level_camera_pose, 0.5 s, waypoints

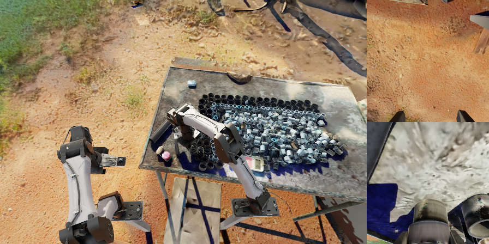R 45 910 450, 21 96 -19, 69 -1 73, 39. L -334 783 309, 2 97 23, -2 23 -97, 52. Camera 955, 0 83 55, 100 0 0
R511727363521596481569499573039 L417696327502597523498523403052

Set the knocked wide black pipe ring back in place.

R513727361522595479569500573036
